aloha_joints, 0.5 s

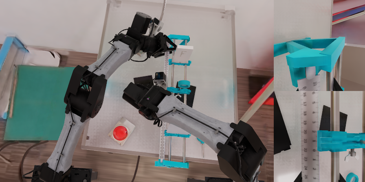R joints 55 119 93 -70 30 53, 281 -53 88, 35 -35 -87, -1 -93 37, 41. L joints -25 148 121 -17 49 -50, 513 -66 83, 11 -88 -47, -1 -47 88, 35. Camera 48 52 900, 32 1 -95, 6 -100 1
[-0.435, 2.584, 2.116, -0.304, 0.849, -0.871, 0.37, 0.962, 2.071, 1.614, -1.215, 0.519, 0.928, 0.43]

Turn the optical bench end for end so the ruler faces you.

[-0.435, 2.548, 2.107, -0.315, 0.822, -0.873, 0.35, 0.960, 2.074, 1.618, -1.213, 0.523, 0.942, 0.00]
